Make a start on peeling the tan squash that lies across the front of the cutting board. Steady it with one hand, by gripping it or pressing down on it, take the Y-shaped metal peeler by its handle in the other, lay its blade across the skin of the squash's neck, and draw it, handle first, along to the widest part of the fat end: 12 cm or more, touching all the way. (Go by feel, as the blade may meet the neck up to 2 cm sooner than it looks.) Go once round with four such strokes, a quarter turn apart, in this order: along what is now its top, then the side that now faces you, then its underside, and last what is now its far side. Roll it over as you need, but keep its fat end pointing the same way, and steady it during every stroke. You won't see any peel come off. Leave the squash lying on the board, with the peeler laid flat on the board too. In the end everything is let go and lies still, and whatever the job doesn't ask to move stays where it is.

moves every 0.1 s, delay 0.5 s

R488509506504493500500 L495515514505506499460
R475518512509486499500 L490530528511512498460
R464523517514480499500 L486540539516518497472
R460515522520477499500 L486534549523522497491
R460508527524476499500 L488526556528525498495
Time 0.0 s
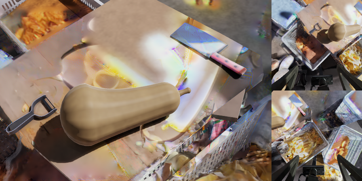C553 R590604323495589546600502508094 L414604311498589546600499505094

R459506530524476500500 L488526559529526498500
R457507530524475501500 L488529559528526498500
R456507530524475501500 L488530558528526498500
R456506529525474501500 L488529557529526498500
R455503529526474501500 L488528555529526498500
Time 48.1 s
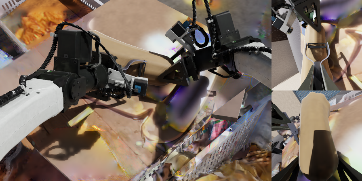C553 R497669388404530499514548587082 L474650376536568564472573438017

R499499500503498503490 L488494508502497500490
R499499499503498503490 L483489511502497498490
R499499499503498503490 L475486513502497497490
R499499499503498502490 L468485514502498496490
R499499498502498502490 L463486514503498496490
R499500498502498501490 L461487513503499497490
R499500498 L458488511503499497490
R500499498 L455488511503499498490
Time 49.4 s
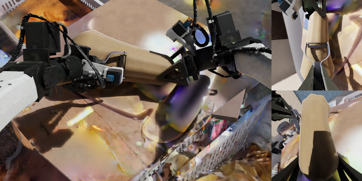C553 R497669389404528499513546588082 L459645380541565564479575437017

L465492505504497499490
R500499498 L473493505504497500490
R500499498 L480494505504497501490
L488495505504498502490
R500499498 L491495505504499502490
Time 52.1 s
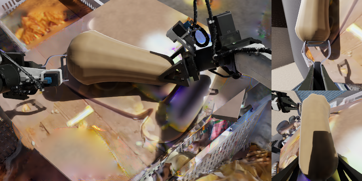C553 R497669389404528499512544589082 L424640375526564572490576436017

R530479502505512487500 L540497482498514492490
R530473502507513486500 L540497482498514492490
R524472506510514485500 L538495484499513492490
R520475509513516483500 L532491489501512492490
R515484514509516484500 L522491493501509493490
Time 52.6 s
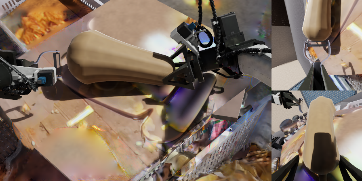C553 R500669387403523495504536593094 L424634373525561575489579439017

R512494518506517484500 L514495496501507494490
R511499522503517485500 L510499497500505495490
R511501521501517486500 L507499499500504496490
R511498522500517486500 L504500500500502498490
R510497521500517486500
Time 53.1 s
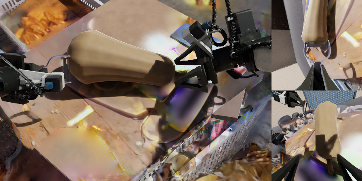C553 R506661381403526498505526596094 L431634369532562572487578439017

R509497520500516487500
R509500519500514488500
R509508517499513489500
R507516514498511490500
R506519511497509491500
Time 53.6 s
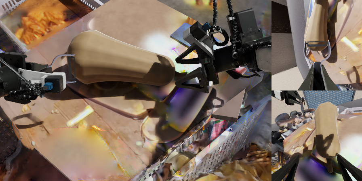C553 R507661382404528501508523597094 L434633369538560570488579440017

R505516509498507493500
R504513507499505494500
R503510506500504496500
R502507504501502497500
R501505502
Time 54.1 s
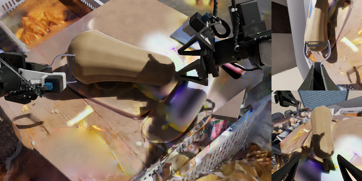C553 R508657384406532508515521596094 L434633368538560570488579440017

R500503501
R499502500
R499502500
hold
hold
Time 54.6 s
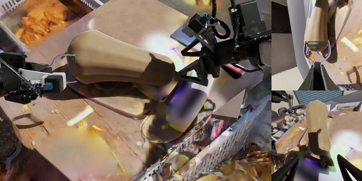C553 R509660386408538513522522595094 L434633368538560570488579440017

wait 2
R496503499505501498500
R493505499509504496500
R491507499514506493500
R486500500519508492500
R482484506526508492500
R482473512531509492500
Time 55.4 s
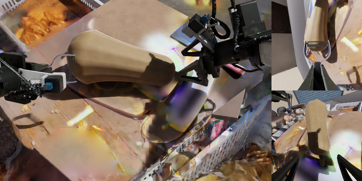C553 R509660386409539513522521595094 L434633369538560570488579439017

R484471517533510492500
R486476518533511491500
R487479519532512491500
R487480519532512491500
R487477518532512491500
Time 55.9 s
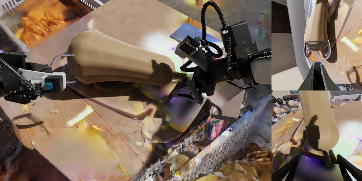C553 R505672382415548523530509595094 L434633369537560571488579439017

R486475518532511492500
R488480516530511491500
R490484513528511491500
R494487509525510491500
R497490506523509491500
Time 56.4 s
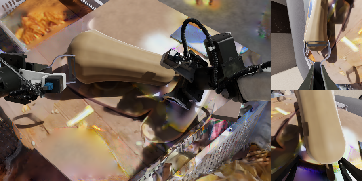C553 R501673385426550545538476589094 L434634369537560570488578439017

R500493504516507494500
R503495503511506497500
R504498503506505498500
R505499502505504499500
R504500501504504499500
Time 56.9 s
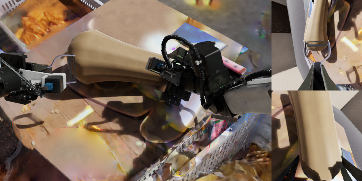C553 R496670389436542565541447574094 L434634369537560570488578439017

R504500501503503500500
R503500500502503500500
R503501500
R503502500
R503502500501503499460 L505503498502502500490
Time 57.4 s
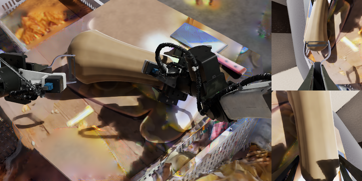C553 R496668390439538569541441569094 L434634369537560570488578439017

R503502501501503499460 L511506496503504499490
R504500502501503500460 L517511495505505499490
R504500502501502500460 L522517492506507499490
R504500504497501502460 L526516496508508498490
R504500506492500504490 L527510502510509498490
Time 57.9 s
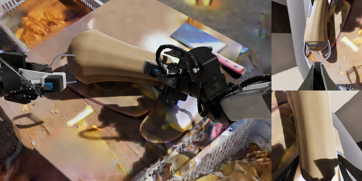C553 R496668389439538570541440569088 L434634369537560571488579439017

R504500508488498507490 L528507507512510498490
R503500510483497509490 L530512509512510497490
R504500512478496512490 L531519509510510497490
R504501513476496515490 L531521509510511497490
R504501513475496517490 L532518511511511497490
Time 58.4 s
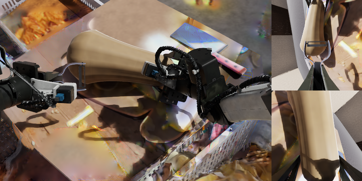C553 R496668389439537570542440568087 L440640368541557571484581443017

R504501513474497519490 L532516511511511497490
R504502513473498520490 L532515511511511498490
R504502513473498520490 L533514511511510498490
R503502512474499520490 L532511513512510498490
R503501511476500518490 L531506514512510498490
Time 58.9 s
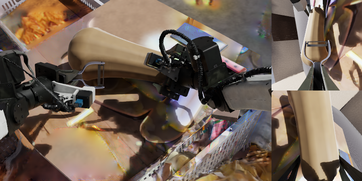C553 R497668392433544560542455579087 L450647373549549572481587454017

R503501509482500514490 L522498512511508498490
R503501508485500512490 L519493511512507498490
R503500508487500510490 L518492510511507498490
R503500509487501510490 L519495509510507498490
R503501509487501510490 L517497506508507499490
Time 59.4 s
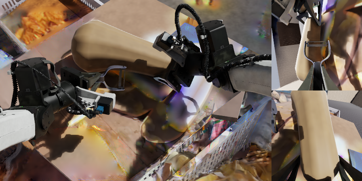C553 R497668396422544545545488589087 L461657378556543570478590462017

R503501508488502510490 L515497504507506499490
R503501508488502510490 L513495504507506499490
R503501508488502510490 L513496504507505499490
R503501508488502510490 L513497503506505499490
R503501508488502509490 L513498502506506499490
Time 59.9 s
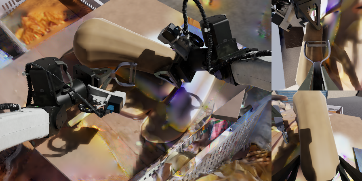C553 R498668397419543540545501590087 L467658382560537571478593470017

R503501508489502508490 L512498502505505499490
R502501507490502507490 L509496501505505499490
R502502506492503506490 L508495499504504500490
R502502506493503505490 L506495498504504500490
R502502505493502505490 L506495498504504500490
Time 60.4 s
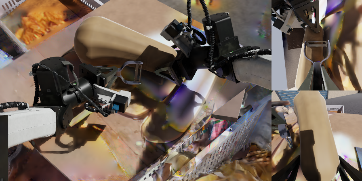C553 R498668398417541537544509589087 L470659384562535570478594474017

R502502505493502505490 L506495498504504500490
R501502505494502504490 L506495498504503500490
R501502504495502503490 L505496499503503500490
R501502504496502503490 L503498499502502500490
R501502503497502502490
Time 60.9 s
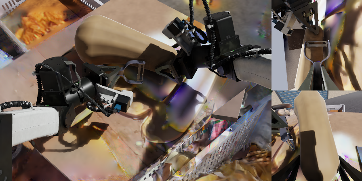C553 R498668399415540535544514589086 L471660385563534570478594475017

R500501502498502501490
R500502502
R500502502 L499502500
R500502502 L499502500
R500501502 L499502500
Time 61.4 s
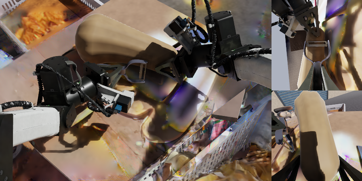C553 R499668399414539534544518588086 L472658385565531569477595479017

R501501502 L499502500
R501501502
R501502502 L501500506502495503490
R501501501 L503498512504490506490
R501502502 L502498512504490506490
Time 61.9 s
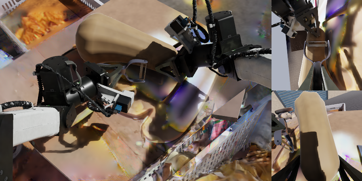C553 R499668399414538534544520588086 L473658385566531569477595479017

R502502502 L500496513504489507490
R502501502 L494495514504488507490
R502501502 L488495515504488506490
R502502502 L486495514503490505490
R502501502 L486495511502492504490
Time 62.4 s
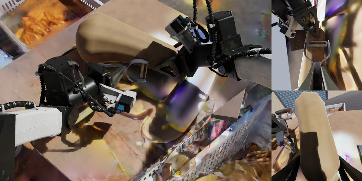C553 R499668399414538534544521588086 L475659385562532571475595479017

R502502502 L486496510502493503490
R502502502 L485498508501494502490
R502501502 L485498507501495501490
R502501502 L484497507501495501490
R502501502 L484497507500495501490
